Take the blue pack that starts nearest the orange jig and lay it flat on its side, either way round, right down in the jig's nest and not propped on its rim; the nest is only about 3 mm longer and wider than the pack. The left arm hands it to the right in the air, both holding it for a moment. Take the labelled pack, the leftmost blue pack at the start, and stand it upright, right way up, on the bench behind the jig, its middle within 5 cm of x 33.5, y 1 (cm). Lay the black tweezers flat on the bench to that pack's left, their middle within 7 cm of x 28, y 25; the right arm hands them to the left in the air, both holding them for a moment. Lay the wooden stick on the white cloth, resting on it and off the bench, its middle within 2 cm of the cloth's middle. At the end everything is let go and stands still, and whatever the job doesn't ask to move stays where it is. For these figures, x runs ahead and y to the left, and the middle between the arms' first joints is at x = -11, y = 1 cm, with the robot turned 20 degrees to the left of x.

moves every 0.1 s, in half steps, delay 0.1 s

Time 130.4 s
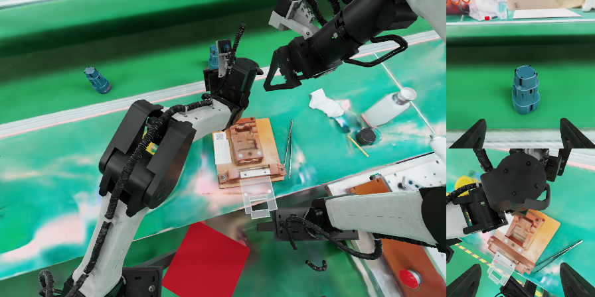C568 R532582322456589509576532556081 L501622372475529592597501526076

hold
L498508530
L493516562
L484526582
L471542582491502504500
L459552571486502506500
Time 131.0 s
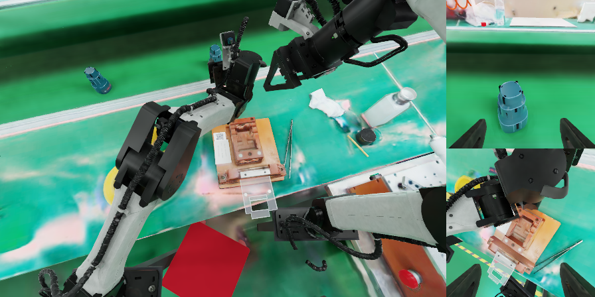C568 R532582322456589509576532556081 L504620381475524594596497526076

L460552560485504508500
L475544534483506507500
L488536514484508505500
L496528503487508504500
